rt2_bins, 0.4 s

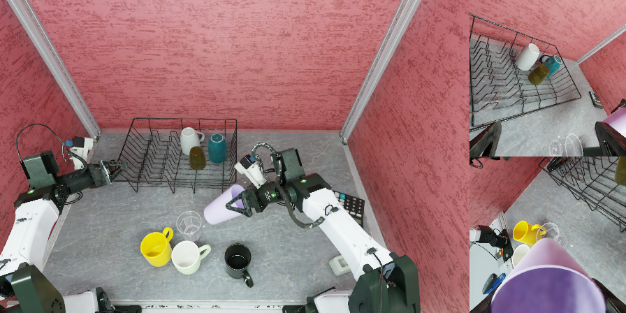R 264 -70 225, 10 83 -55, 73 -44 -53, 84. L 360 288 255, 70 -63 -34, -35 -71 61, 95. Camera -107 -58 879, 63 -1 -78, 0 -100 1

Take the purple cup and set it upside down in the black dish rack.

0 154 135 139 164 158 123 145 113 96 127 86 136 135 9
